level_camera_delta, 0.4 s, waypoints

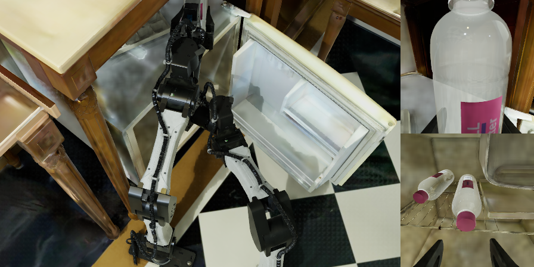R -83 1026 627, -82 10 56, 56 -1 83, 56. L -10 783 736, 12 -13 98, 99 -1 -12, 55. Camera 1325, 0 89 45, 100 0 0

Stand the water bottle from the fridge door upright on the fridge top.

R460509525498502499499 L502500486499502500535
